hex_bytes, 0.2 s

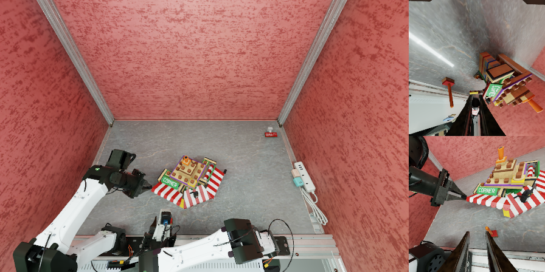R -154 707 179, -19 41 89, 94 33 4, 27. L -230 741 323, 47 86 20, 41 -42 81, 11. Camera 893, 1 77 63, 100 -1 0

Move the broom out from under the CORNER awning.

9628038077F17FD88EB1F800800800800800800FFF
